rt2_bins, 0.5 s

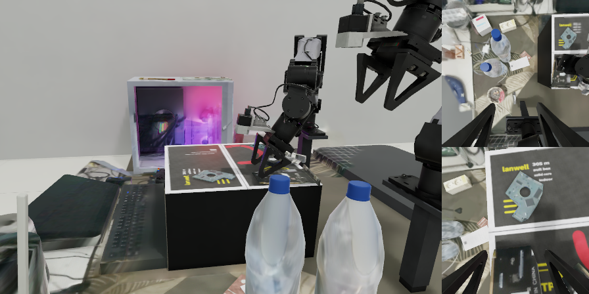R 329 124 248, 54 -5 -84, -11 -99 -1, 91. L 213 363 447, 41 -1 -91, -1 -100 1, 69. Camera 543 806 507, -16 -94 -29, -99 16 1

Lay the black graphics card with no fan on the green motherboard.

0 120 127 125 128 128 128 1 128 128 128 128 128 128 64
